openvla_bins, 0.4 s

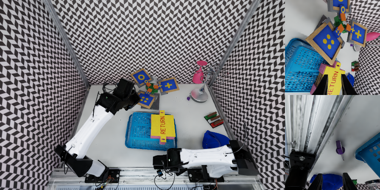R 201 387 734, 30 44 85, -45 -72 53, 34. L -32 26 729, 37 0 93, 73 -61 -30, 24. Camera 905, -1 -63 -78

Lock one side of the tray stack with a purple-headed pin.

126 127 138 126 125 120 92 128 128 128 128 128 128 64
